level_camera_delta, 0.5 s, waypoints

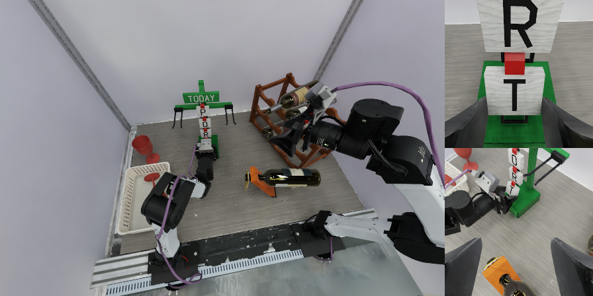R 164 382 303, -74 27 62, 64 0 76, 69. L -82 711 468, -7 3 100, 100 -1 7, 50. Camera 824, 0 84 54, 100 1 0

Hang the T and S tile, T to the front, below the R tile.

R500500500500500500501 L500501499500500500489
